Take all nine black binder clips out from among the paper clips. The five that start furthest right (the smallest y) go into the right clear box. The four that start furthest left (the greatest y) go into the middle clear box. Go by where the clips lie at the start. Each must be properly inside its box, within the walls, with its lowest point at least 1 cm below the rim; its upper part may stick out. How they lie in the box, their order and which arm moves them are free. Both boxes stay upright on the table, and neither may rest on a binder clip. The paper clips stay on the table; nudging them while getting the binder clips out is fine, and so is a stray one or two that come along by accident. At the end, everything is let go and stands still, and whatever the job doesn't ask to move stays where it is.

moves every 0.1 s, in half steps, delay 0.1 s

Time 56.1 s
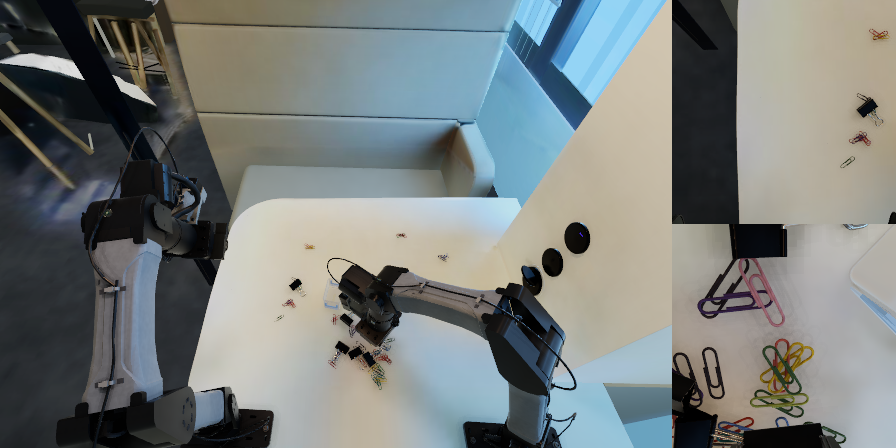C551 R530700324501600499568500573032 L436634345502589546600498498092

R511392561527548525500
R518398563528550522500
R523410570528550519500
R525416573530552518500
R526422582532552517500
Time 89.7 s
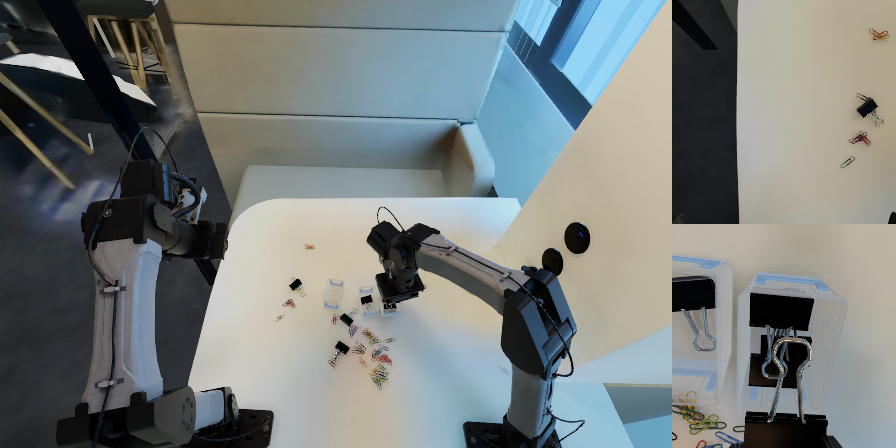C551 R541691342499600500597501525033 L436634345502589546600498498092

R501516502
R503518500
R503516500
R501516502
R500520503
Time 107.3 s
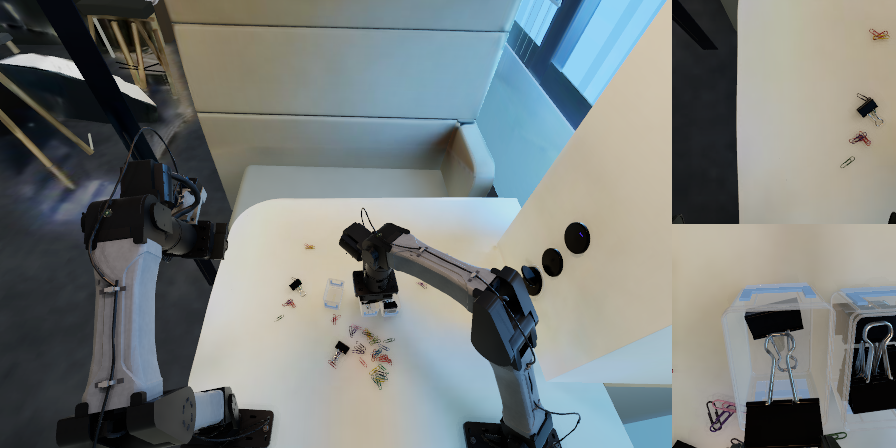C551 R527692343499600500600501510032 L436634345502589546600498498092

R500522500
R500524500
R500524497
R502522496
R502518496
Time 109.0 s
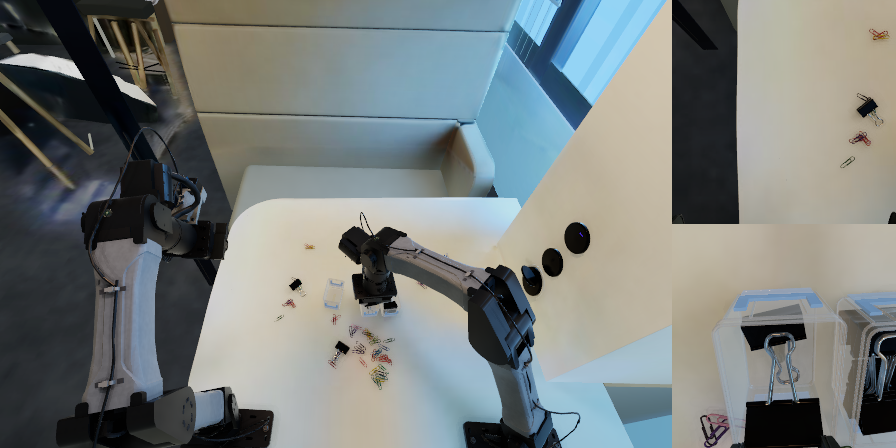C551 R527695342499600499600501510032 L436634345502589546600498498092

R500498500502500499514
R500498500502500499513
R501498502500500500508
hold
hold
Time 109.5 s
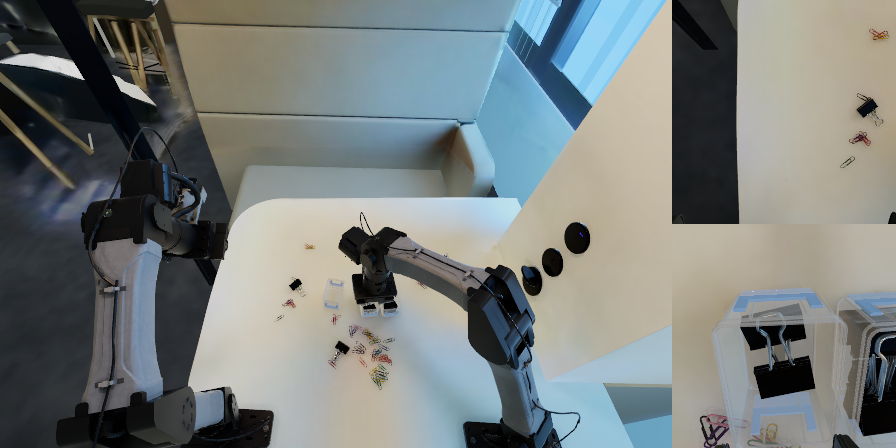C551 R527695342499600499600501510045 L436634345502589546600498498092

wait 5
R489472505
R480446510
R465438493508510504500
R457444471512522506500
R455460441512534503509
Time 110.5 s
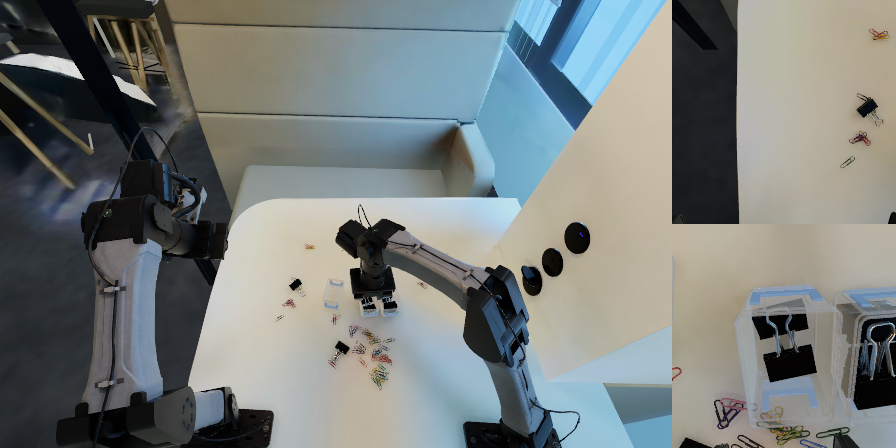C551 R524690342500600498600500508045 L436634345502589546600498498092

R454460432515544504509
R460466430518552502500
R461474432520556503500
R463492438520560500500
R468500444517558500500
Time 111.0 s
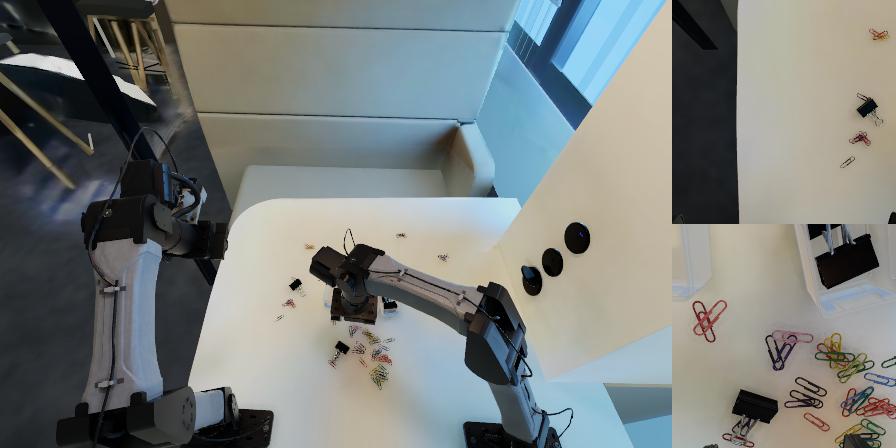C551 R512690325502600504599498483053 L436634345502589546600498498092

R481496467516546501500
R490508480514542500500
R495518489513536498500
R496522491513532498500
R496526488512526496500
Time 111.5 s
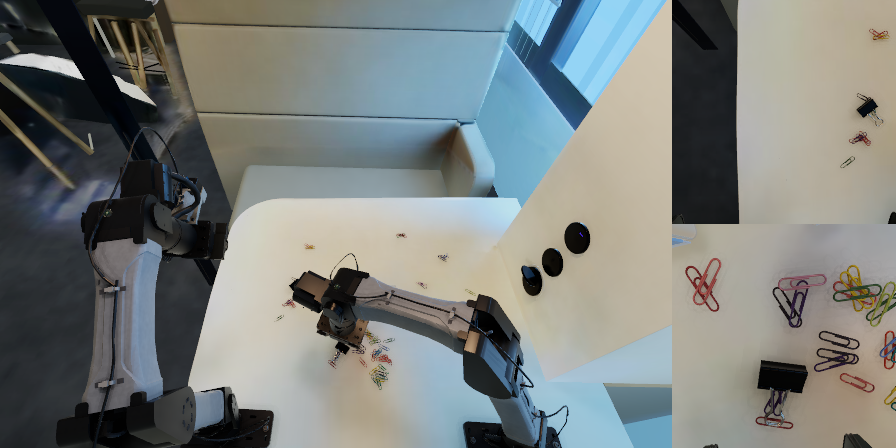C551 R507692318503600509592501460053 L436634345502589546600498498092

R501526492508522494500
R505526497508520494500
R506526501508518494500
R507524503508518494500
R508526501507516493500
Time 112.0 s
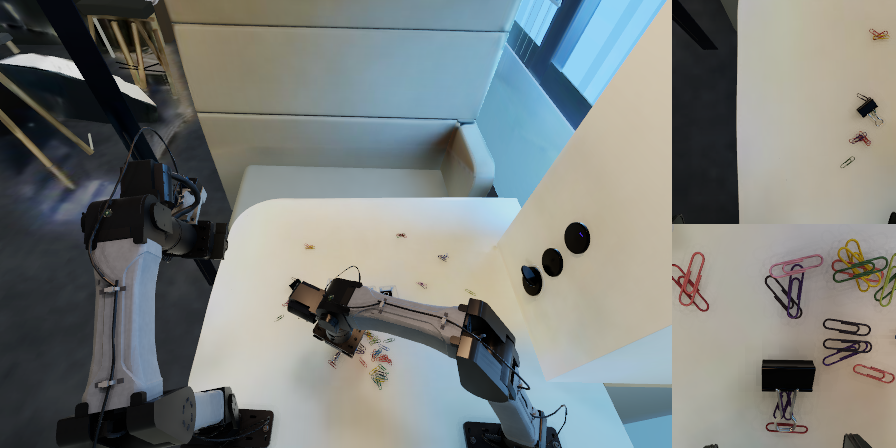C551 R506695317505599511587501450053 L436634345502589546600498498092

R508526501507516493500
R507522500508512494500
R506516501507508495500
R507510503507506495500
R507508503505504497500
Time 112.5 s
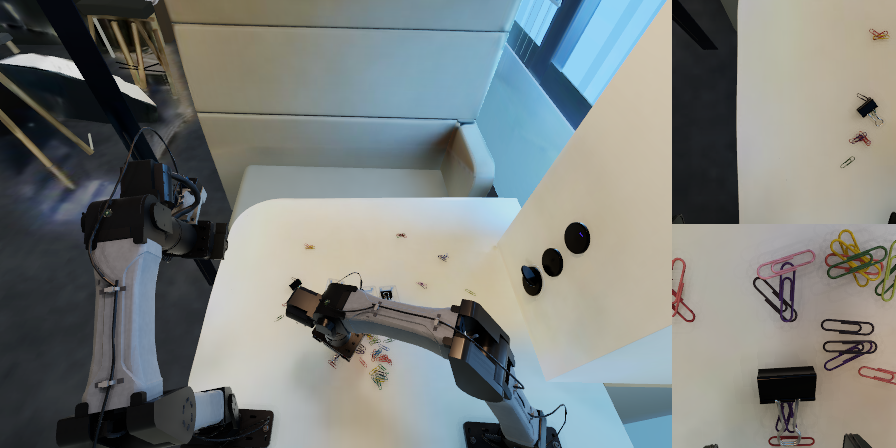C551 R506698316507599512583501445053 L436634345502589546600498498092

R507506503505502497500
R507506503505502497500
R507504503
R504502502
hold
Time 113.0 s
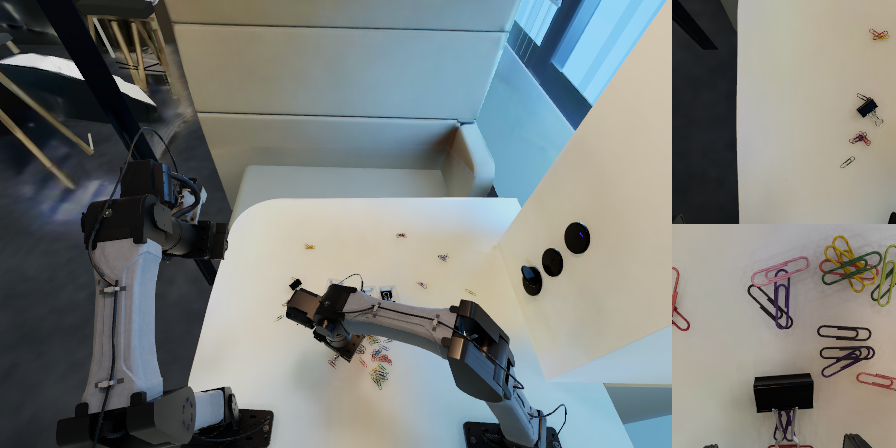C551 R507699317509599513583500444053 L436634345502589546600498498092

hold
hold
hold
R503514498
R505526497
R509524496499498498500
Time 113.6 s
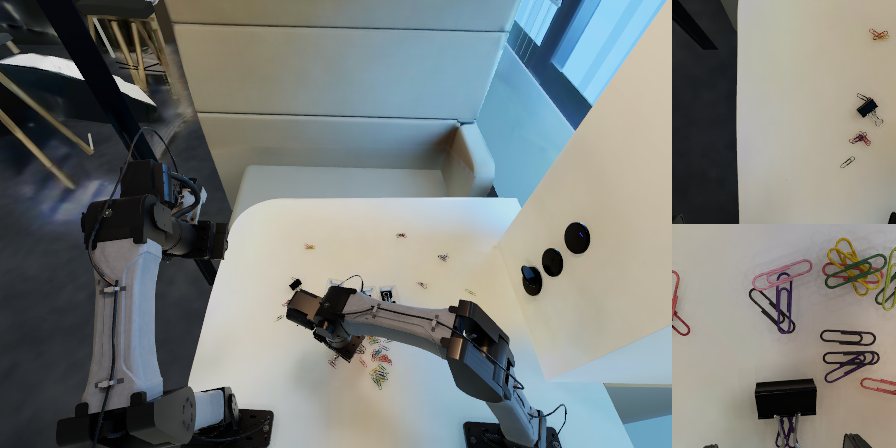C551 R508701317509599514583501444053 L436634345502589546600498498092

R506518498
R501516502
R500516503
R501518502
R502518503
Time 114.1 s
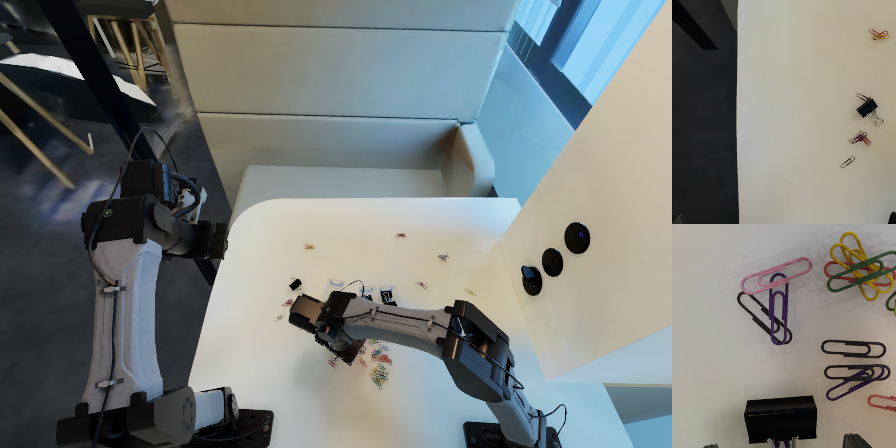C551 R508705317508599514583501444053 L436634345502589546600498498092

R502520503499496498500
R501520504
R502514503
R505508504
R503504505
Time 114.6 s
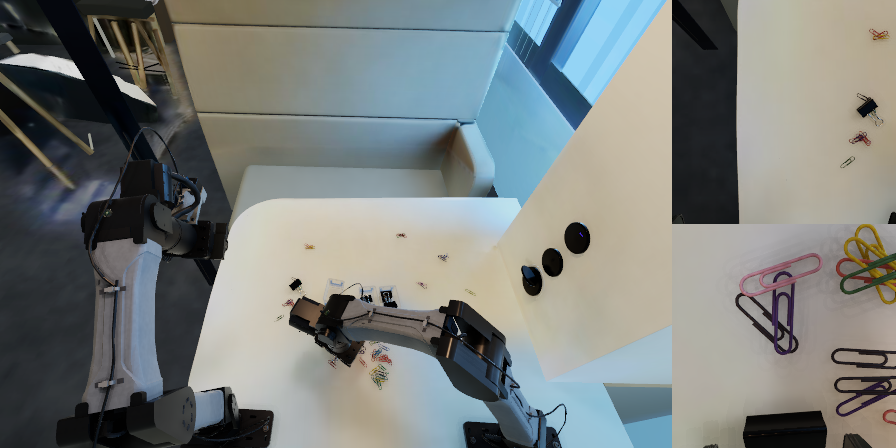C551 R508708317508599514583501444053 L436634345502589546600498498092

R502504503
R502502503
R502502503
R502502503
hold
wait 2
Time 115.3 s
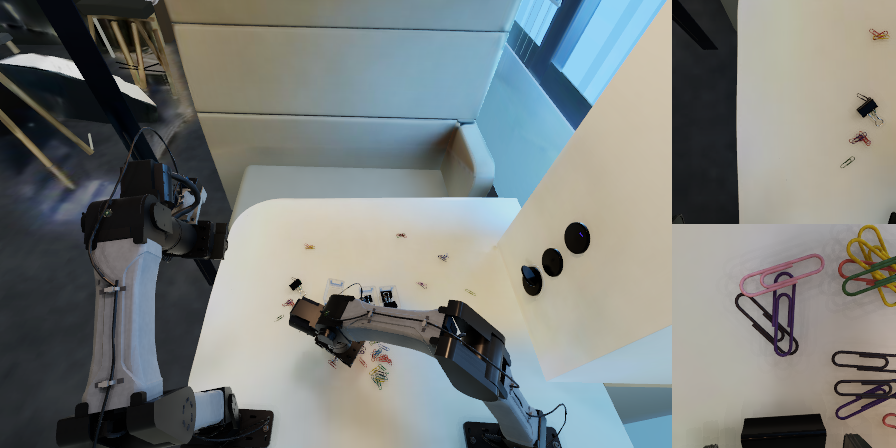C551 R508708317509599514584501446053 L436634345502589546600498498092

R500500500500500500473
R500500500500500500473
R500500500500500500487
R500500500500500500495
R500500500500500500495
